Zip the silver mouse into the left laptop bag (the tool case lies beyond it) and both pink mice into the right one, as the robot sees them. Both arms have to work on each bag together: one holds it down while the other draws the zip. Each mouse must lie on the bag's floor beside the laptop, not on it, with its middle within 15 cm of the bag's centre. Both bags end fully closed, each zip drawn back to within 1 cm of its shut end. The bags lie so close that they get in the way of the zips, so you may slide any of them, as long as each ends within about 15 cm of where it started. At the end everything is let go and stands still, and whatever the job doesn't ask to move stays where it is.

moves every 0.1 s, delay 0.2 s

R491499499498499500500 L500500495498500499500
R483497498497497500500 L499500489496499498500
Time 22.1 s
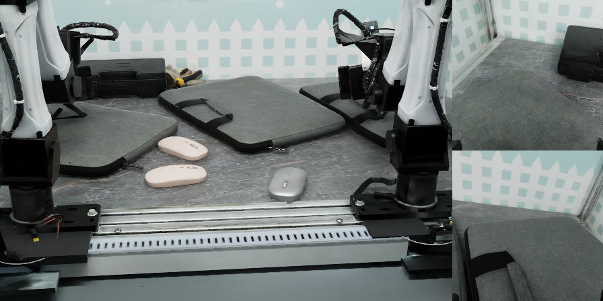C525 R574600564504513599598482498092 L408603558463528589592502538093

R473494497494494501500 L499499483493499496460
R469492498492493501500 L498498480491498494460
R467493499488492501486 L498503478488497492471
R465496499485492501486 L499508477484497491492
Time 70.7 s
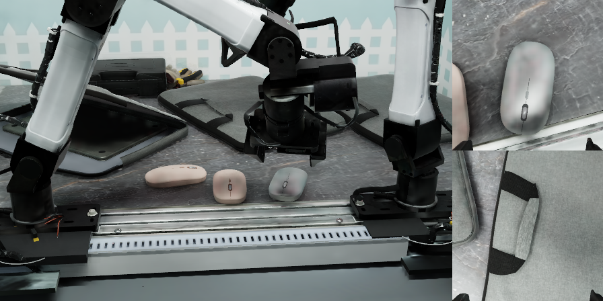C525 R506589555463580547577498564078 L524612479512583555598499481078

L494503499501500504500
L494503499501500503500
L495503499501500503500
L495503499501500503500
L495503499501500503500
L494503499501500503500
L494503499501500503500
L494503500501500504500
L494503500501500504500
L494503499501500503500
L495503499501500503500
L495503500501500503500
L494503500501500503500
L497514507501504503500
L500524514501508503500
L502531519501511504500
L507531524501513502500
L511526522501511500500
L511525518501508500500
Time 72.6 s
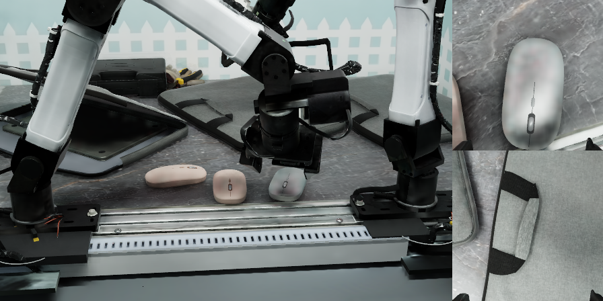C525 R506589555463580547577498564078 L523619483513583554597501475078

L512523515501506500500
L509525514500504501500
L504519511500503502500
L501513507
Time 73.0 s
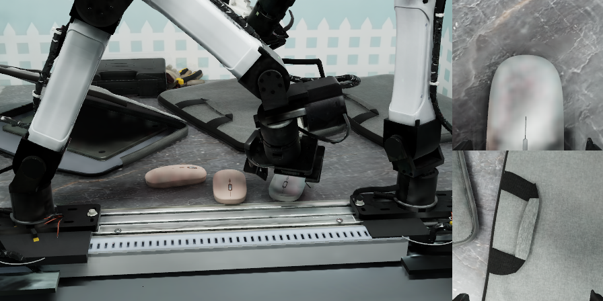C525 R506589555463580547577498564078 L526626488518583553595500469078

L499507503501501502460
L498505501501501502460
L496505501501501503460
L496506501501501503460
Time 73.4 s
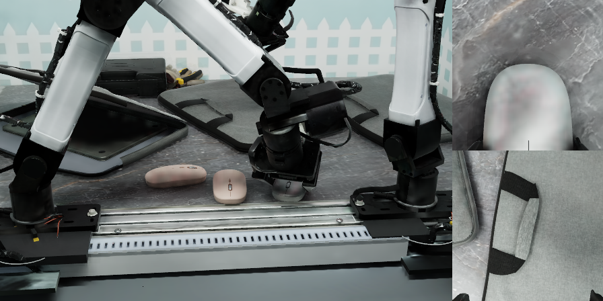C525 R506589555463580547577498564078 L527628490519583553595499468059

L496506501501501503460
L496506501501501503460
L495491501501501503490
L495476501501500503490
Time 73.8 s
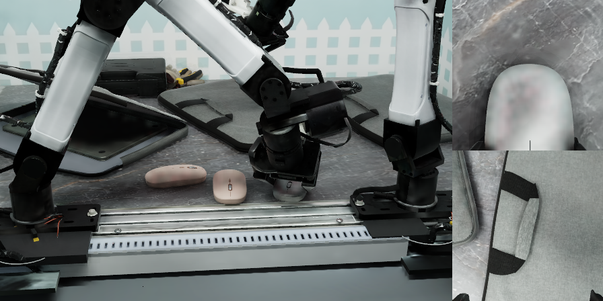C525 R506589555463580547577498564078 L528628490519583553595499468057

L491463505
L488450509
L477430514500499499490
L467418519499498498490
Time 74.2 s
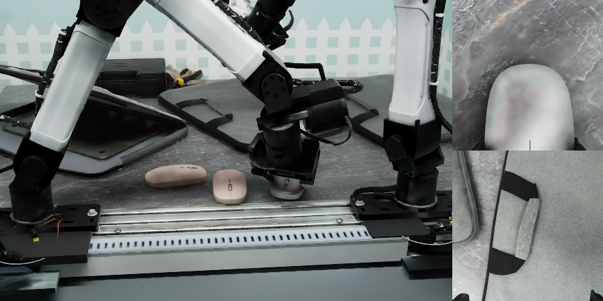C525 R506589555463580547577498564078 L526626490516583553594502467057

L454415519497494496490
L445419516495491496490
L435430511491487496490
L429438508488484495490
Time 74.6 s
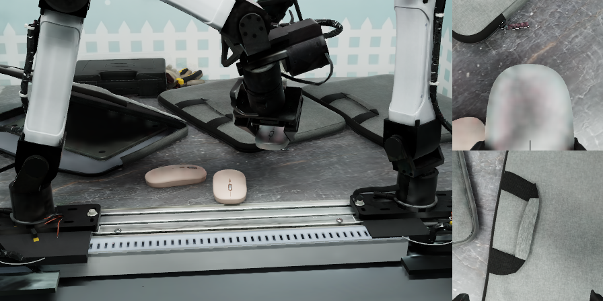C525 R506589555463580547577498564078 L516601497519583552596496472057

L422446505486480493490
L418451502485478491490
L416457499485476490490
L414462497485475489490
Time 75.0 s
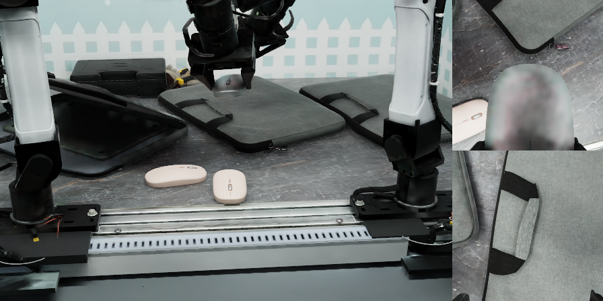C525 R506589555463580547577498564078 L494583502517587546599485491057

L413469496486474490490
L413474494487474490490
L413481493490474491490
L414486492492476491490
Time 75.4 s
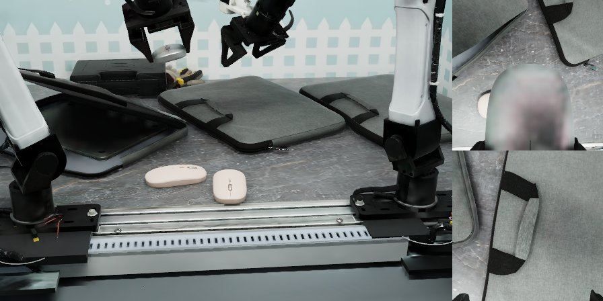C525 R506589555463580547577498564078 L467572505515590540594474523057

L419493492496479493490
L425500492498483496490
L434509494501488499490
L440513498504491501490
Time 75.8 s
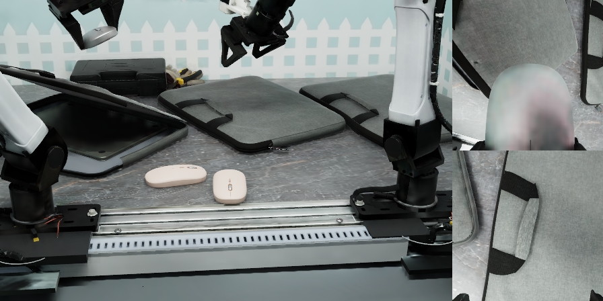C525 R506589555463580547577498564078 L437567506509590542576466555057

L442520504508493503490
L442522513514494505490
L446528521518497508490
L450531528520499511490
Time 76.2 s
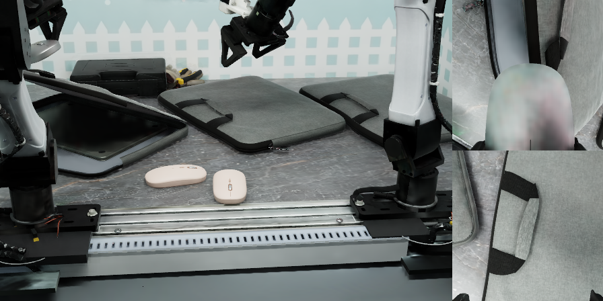C525 R506589555463580547577498564078 L413576504498590543560467573057

L459534534520501512490
L464533537520501513490
L471533539519501512490
L475532540518501511490
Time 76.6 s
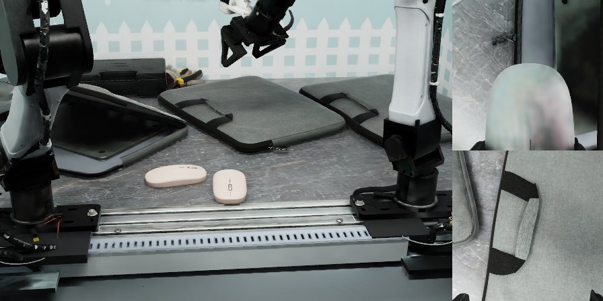C525 R506589555463580547577498564078 L401592507491587549556464574057

L482533541516501510490
L487533541514501509490
L491525538513500508490
L491515534513498507490
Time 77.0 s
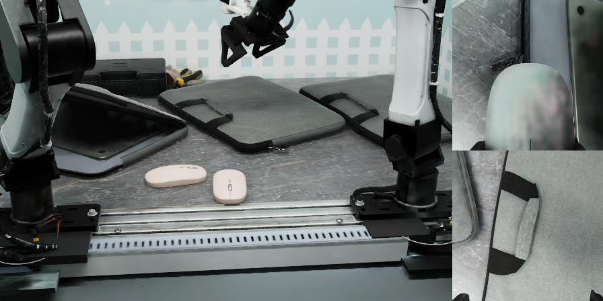C525 R506589555463580547577498564078 L397613514488583555560462571057

L489497528513497507490
L488486523513497506490
L490483517511498505490
L491484514509498505490
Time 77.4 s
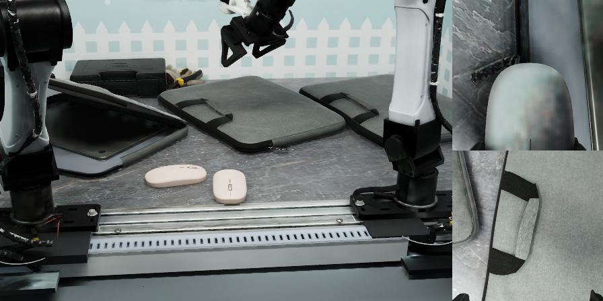C525 R506589555463580547577498564078 L397621519487581556560461570057

L493486512508499504490
L495489509506499503490
L496490508505499502490
L496490507505499502490
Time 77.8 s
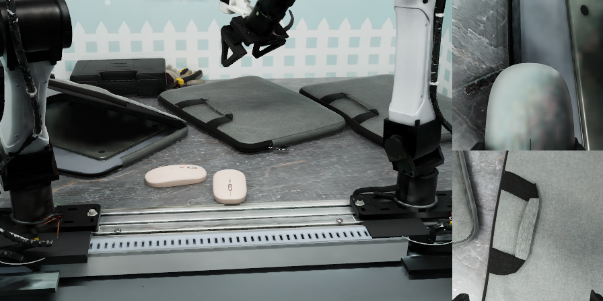C525 R506589555463580547577498564078 L396620521485579559561460569057

L496491507505499502490
L497491507505499502490
L497491507505499502490
L497491506505499502490
L497491506505499502490
L497491506505499501490
L497491506505499502490
L497491507505499502490
L497491507505499502490
L497491507505499502490
L497491506504499501490
L497491506504499501490
L497491506504499501490
L498491506504499501490
L498491506504499501490
L497491506504499502490
L497491506504500502490
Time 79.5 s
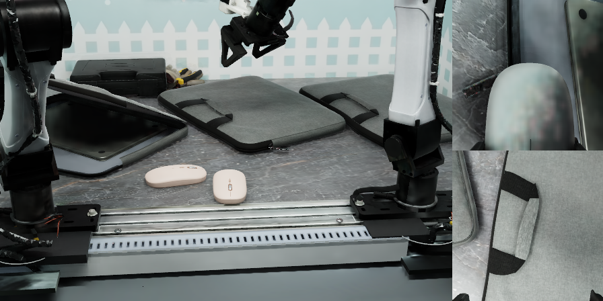C525 R506589555463580547577498564078 L395619521484579560560460569057

L499493514504500502490
L501495522504500502490
L502496528504500502490
L500493532505498502490
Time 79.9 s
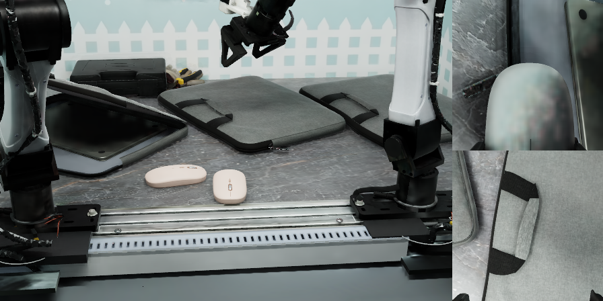C525 R506589555463580547577498564078 L396620522485579559561460569057

L498491533506497502490
L496488536508497503490
L495490528508497503490
L495495520507497502490
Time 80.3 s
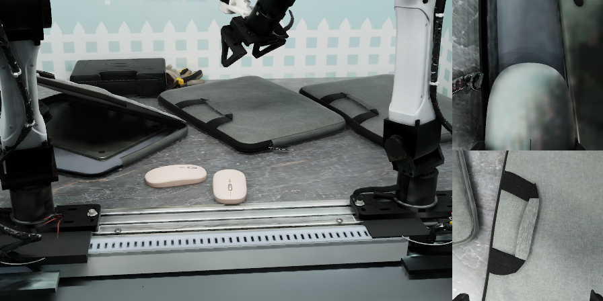C525 R506589555463580547577498564078 L399623528486581557562462569057

L495499513505497502490
L496503509504498502490
L498507506503499501490
L499510503
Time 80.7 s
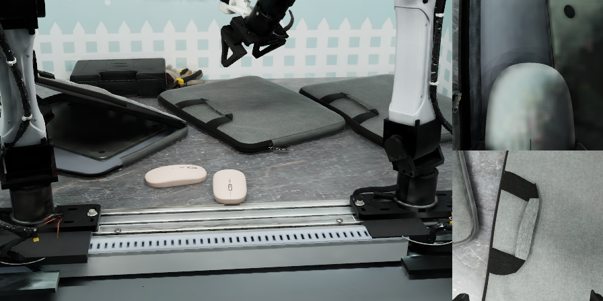C525 R506589555463580547577498564078 L398625532485579559561461569057

L500507502
L501507499
L501501500500499500514
L500495502501499500514
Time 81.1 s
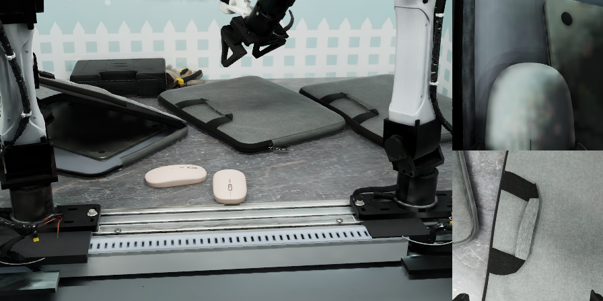C525 R506589555463580547577498564078 L397626534483577562561459568057

R486500501500499500500 L500496502501499500513
R473500501500497500500 L500498499
R451501501500494500500 L501487497
R436503499499492500500 L502476495
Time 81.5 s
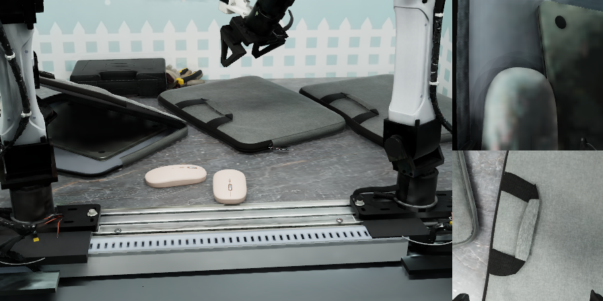C525 R505589556462580547576498564078 L398625535483576563562458567070

R429504499499491500500 L499473490
R429506500499491499500 L495474486
R432507500499491499500 L493485476
R434509500499492498500 L492491469497501499500
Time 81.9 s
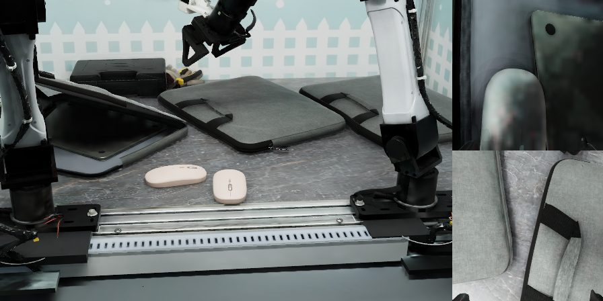C525 R483589557456579543569499573078 L398619533482575564561457567070

R439512499498492497500 L492492466498502499500
R444515499498493497500 L495496463497504499500
R460520498497495496500 L496501454496505498500
R472523497497497495500 L496504448496506498500
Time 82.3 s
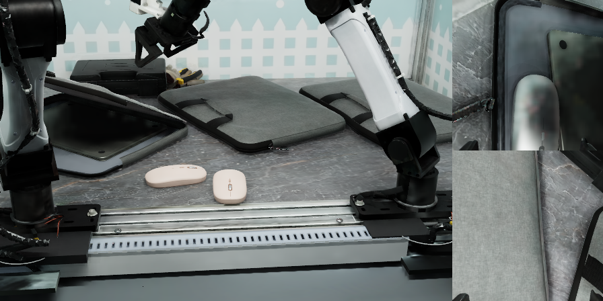C525 R459590559450577539561499579078 L392613525478574564558457569070

R489520496497498495500 L502505462497507498500
R497513496497499496500 L511506481497509497500
R503509495498500496500 L518507496498511497500
R502505497 L513505499499508497500
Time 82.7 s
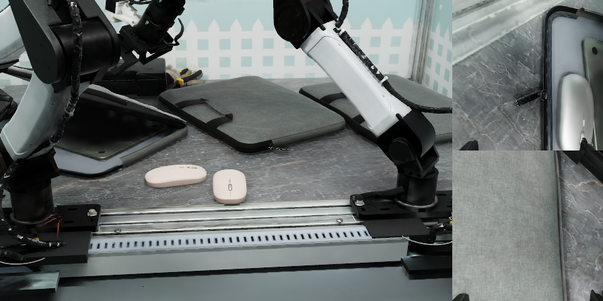C525 R448594560450578537558499582078 L386612511475574562556458572070

R501506497 L509503500500505498500
R501506497 L507503500500504498500
R500506498 L506502500500504499500
R500505498 L506502500500503499500
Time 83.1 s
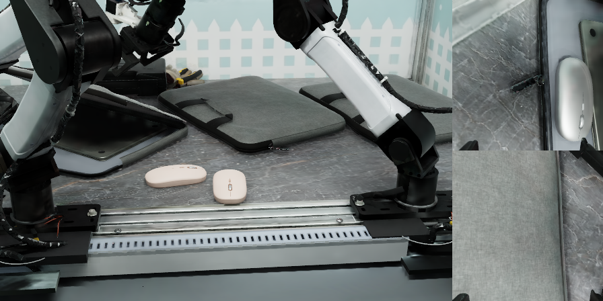C525 R449595559451579536558499582078 L389613511480576562559458569070

R500505498 L506501500500503499500
R500507498 L505501500
R501508497 L505501500
R501508497 L505501500
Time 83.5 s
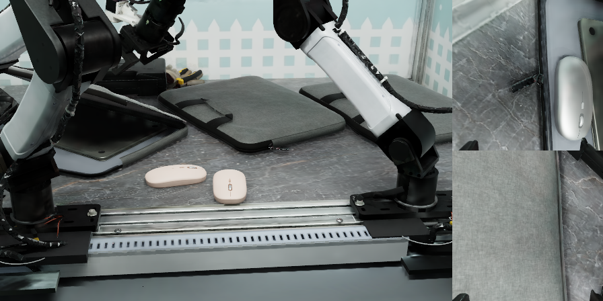C525 R449594559450579536558499582078 L389613511481576562559459569070

R501508497 L505501500
R501508497 L505501500
R501508497 L505501500
R501508497 L505501500
R501508497 L505501500
R501508497 L505501500
R501508498 L505501500
R501508497 L505501500
R501508497 L505501500
R501508498 L505501500
R501508498 L504501500
R501508498 L503500500
R501508498 L502500500
R501508498
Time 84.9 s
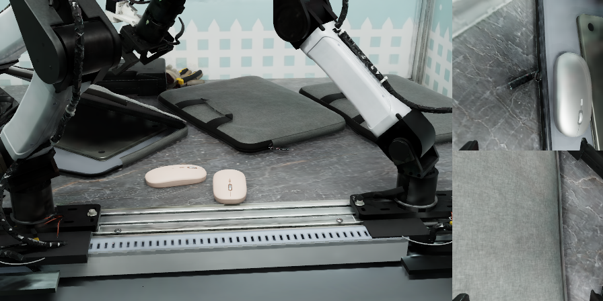C525 R449594559450579536558499582078 L390614511483576562560458568070

R501508498
R501508498
R501520498498500497500 L499502502496506503500
R501533498497500495500 L497504503493511505500
R501544498496500494500 L493504506487522510470
R500549499495500493500 L490500509483530514470
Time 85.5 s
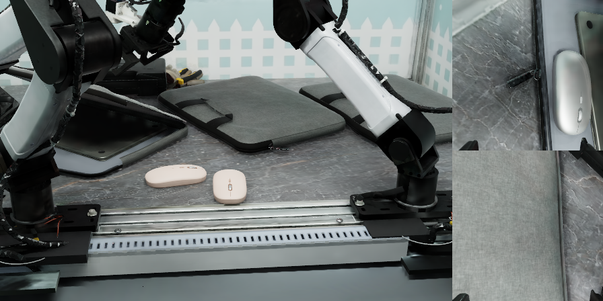C525 R449596559451580536558499582078 L390615511484577562564460566070

R499548499496500494500 L487496511483536517483
R499544499496500495500 L488496510482540517500
R499540499497500495500 L489497508482542517500
R500542499497500495500 L491499507481543515500
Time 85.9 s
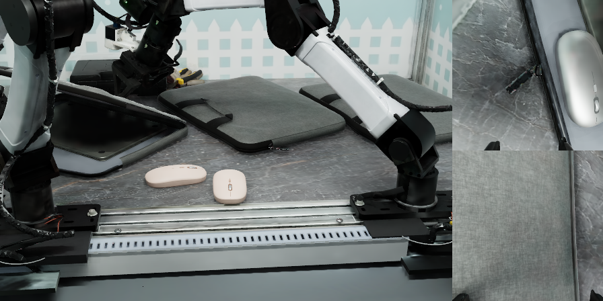C525 R450609559457584532558499582078 L388617513493585552582475552041

R505543495495500493500 L493500506482545513500
R509541493494500492500 L493500505482545511500
R514538490494500491500 L494497506484539509500
R517538488493500490500 L495495507487533507500
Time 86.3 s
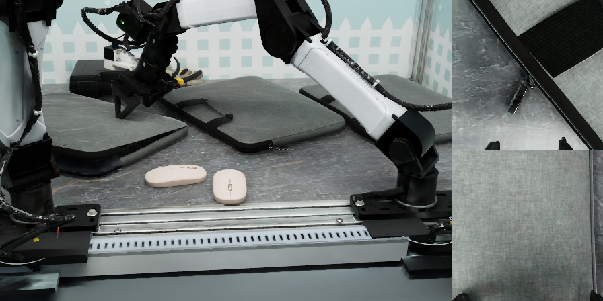C525 R449619559460587529558499582078 L386616518501592539598492516041

R521546485491500487500 L499495502491521504500
R526554482490500485500 L500498498493512502500
R526554482490500485500 L501500495495506501500
R525554482490500485500 L501500497496503500500
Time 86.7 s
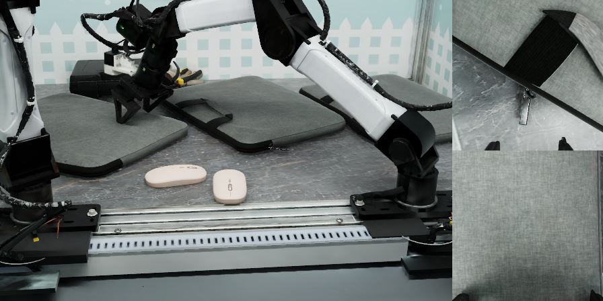C525 R449621558461587529558499582078 L384615521505596529599499486041

R525553482490500485500 L500500499497501500500
R525553482490500485500
R525553482490500485500
R525553482490500485500
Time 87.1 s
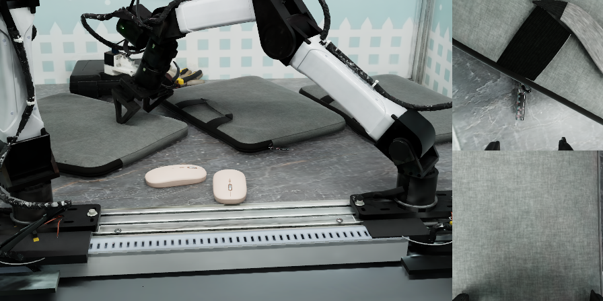C525 R449621558461587529558499582078 L385615520506596527598499482041

R525553482490500485500
R525553482490500485500
R525553483490500485500
R525553483490500485500
R525553483490500485500
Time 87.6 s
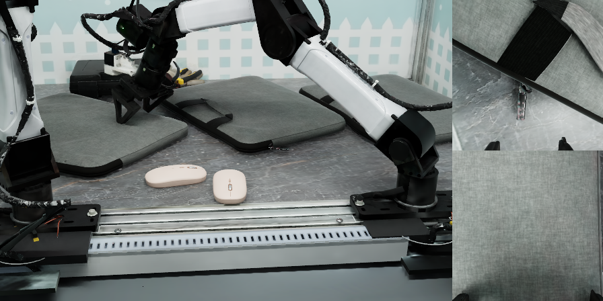C525 R449621558461587529558499582078 L384615520505597525598499482041

R524553483490500485500
R524552483490500486500
R524552483490500486500
R524553483490500485500 L498510502
R525553482490500485500 L498520504500501500500
R525553482490500485500 L497529505
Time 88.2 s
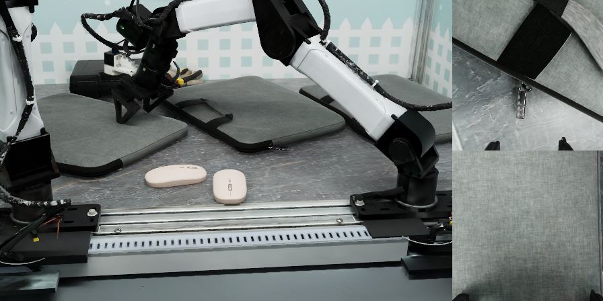C525 R449621558461587529558499582078 L385615520506597525598499482041

R524553483490500486500 L497534505500502500500
R524553483490500485500 L497534504
R525553483490500485500 L496531505502501502500
R525553483490500485500 L497520505503501502500
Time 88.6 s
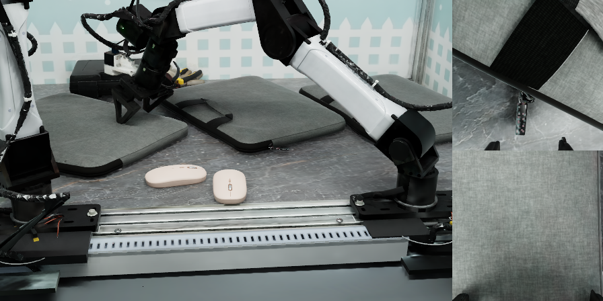C525 R449621558461587529558499582078 L384623520507597522598497482041

R524552483490500486500 L497509505503501502500
R524553483490500486500 L497503505503501502500
R524553483490500485500 L499502503
R525553482490500485500 L500502502
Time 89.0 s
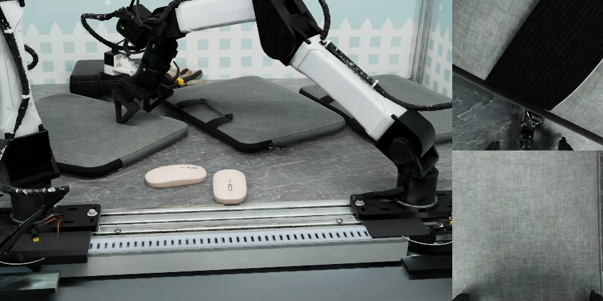C525 R449621558461587529558499582078 L383629522507597523598498482041

R525553482490500485500 L500502501
R524552483490500486500 L500503500
R524553483490500485500 L500503500
R525553482490500485500 L500503500
R525553483490500485500 L501503500
R524552483490500486500 L501503500
R524552483490500486500 L501503499
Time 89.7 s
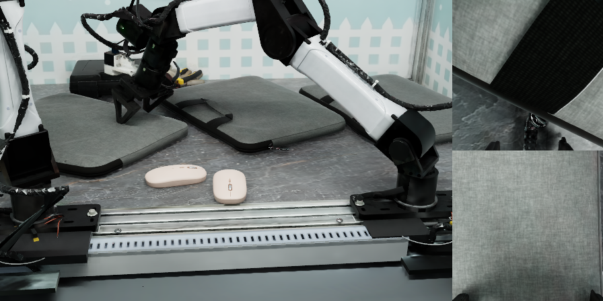C525 R449621558461587529558499582078 L383629522506597524598499482040

R524553483490500485500 L502503499
R525553482490500485500 L502503499
R525553482490500485500 L502503499
R524552483490500486500 L502503498
R524553483490500485500 L502503499
R525553483490500485500 L502503498
R525553483490500485500 L502503498
R524553483490500486500 L502503498
R524552483490500486500 L502503498
R524553483490500485500 L502503498
R525553482490500485500 L502502498
R525553483490500485500 L501501499
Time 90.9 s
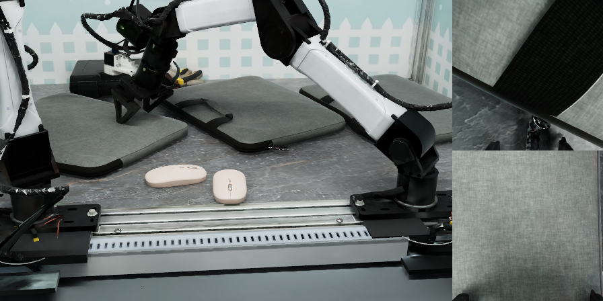C525 R449621558461587529558499582078 L383629522506597524598499481040

R524553483490500486500
R524553483490500485500
R525553483490500485500
R525553483490500485500 L502500500500500500486
R524552483490500486500 L503500500500500500486
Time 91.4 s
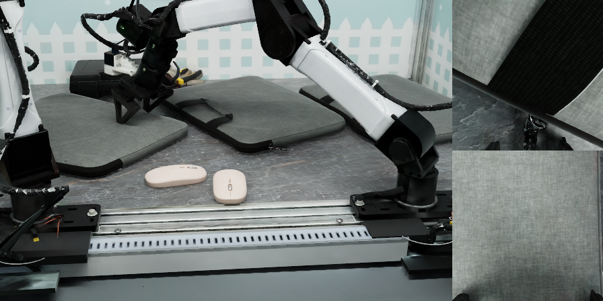C525 R449621558461587529558499582078 L383629522506597524598499481040

R524552483490500486500 L503500500500500500483
R524553483490500485500 L502500500500500500490
R525553482490500485500 L501499501500500500495
R525553483490500485500
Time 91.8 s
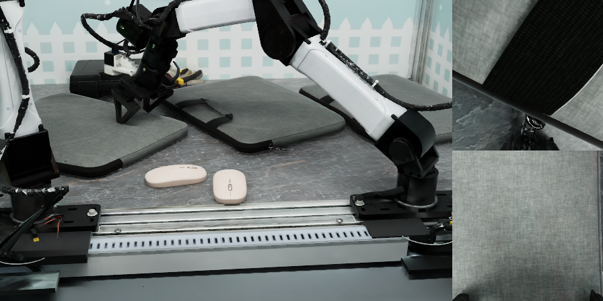C525 R449621558461587529558499582078 L384630522506597524598499480020

R524553483490500486500
R524552483490500485500
R524553483490500485500 L500499501500500500483
R525553483490500485500 L500498500500500500482
R524552483490500486500 L500499500500500500492
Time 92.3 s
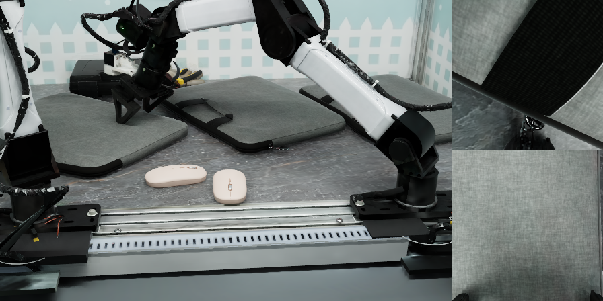C525 R449621558461587529558499582078 L384630522506597524598499480013

R524553483490500486500 L502499500500500499493
R524553483490500485500 L502499500501500499493
R525553482490500485500 L513510484493499496493
R525553482490500485500 L524521467486499493493
R524552483490500486500 L532521460484499492493
R525553483490500485500 L540520454483500492493
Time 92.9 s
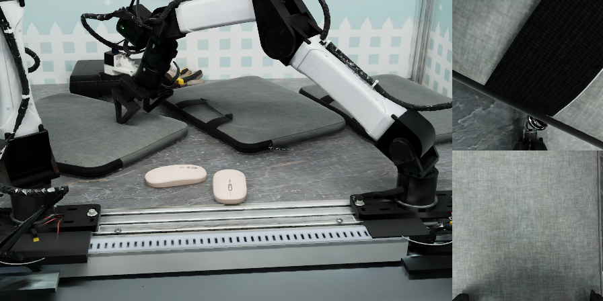C525 R449621558461587529558499582078 L383630522505597524598500480008

R525553482490500485500 L548519446481500492493
R525553482490500485500 L554517440479501492493
R524553483490500485500 L557517437479499492493
R524553483490500485500 L559516435479498492493
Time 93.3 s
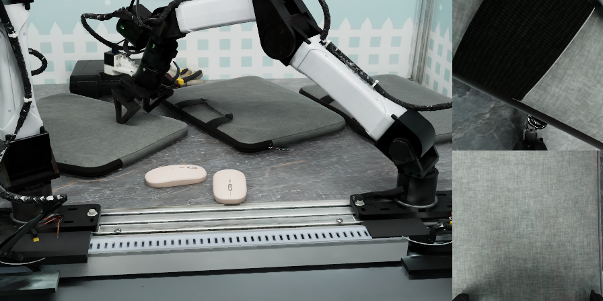C525 R449621558461587529558499582078 L388630518504597524598501482008

R524552483490500486500 L560517432479496491493
R524552483490500486500 L560517431479494491493
R524552483490500486500 L559517432478493492493
R525553482490500485500 L558516433477492492493
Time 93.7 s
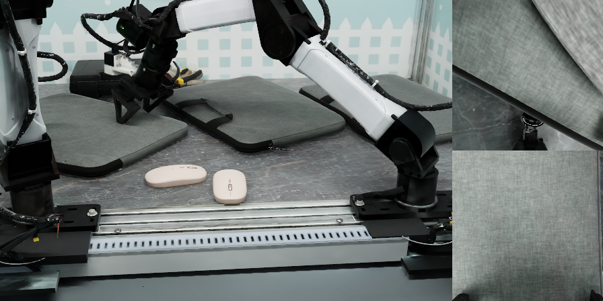C525 R449621558461587529558499582078 L400630509501597523599502487008

R525553482490500485500 L556515435476492493493
R525553482490500485500 L553515438476491493493
R525553482490500485500 L550513441478488494493
R525553482490500485500 L545512445479486495493
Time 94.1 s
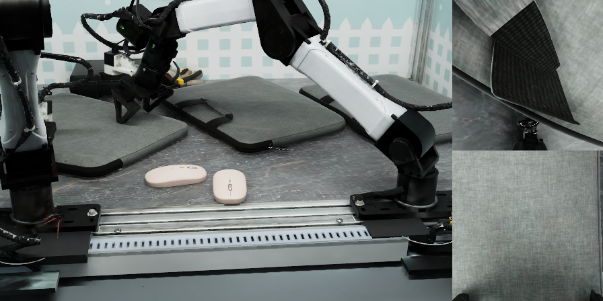C525 R449621559461587529558499582078 L411630502499598519600503491008

R525553482490500485500 L538512449482483497493
R525553482490500485500 L531512453484480498493
R525553482490500485500 L526511460488477500493
R525553482490500485500 L523510464489474501493
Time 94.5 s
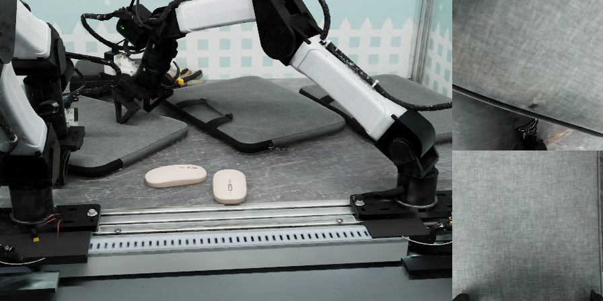C525 R449621559461587529558499582078 L425630494500599512600500495008

R525553482490500485500 L525509472491472500493
R525553483490500485500 L526508480494469499493
R525553482490500485500 L528506489495469498493
R524553483490500485500 L530505497497469497493
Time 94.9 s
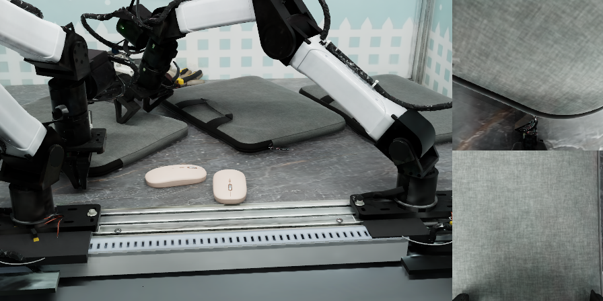C525 R449621559461587529558499582078 L435630491499599512600500508008

R524553483490500486500 L528504504498471497493
R524553483490500486500 L527504510499473498493
R525553483490500485500 L523504514499476498493
R525553482490500485500 L520505517499478499493
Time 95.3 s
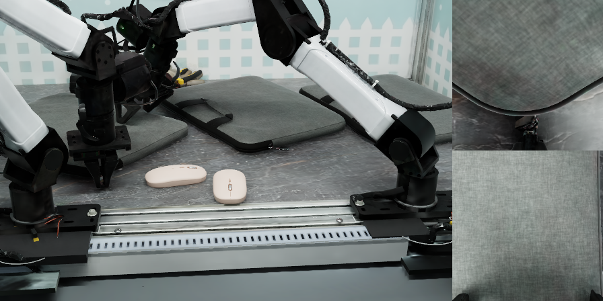C525 R449621558461587529558499582078 L444630493496599512595500531008

R525553482490500485500 L516506518498480500493
R525553483490500485500 L513508517498482501493
R525553482490500485500 L513508518498485501493
R525553482490500485500 L514509518498488501493
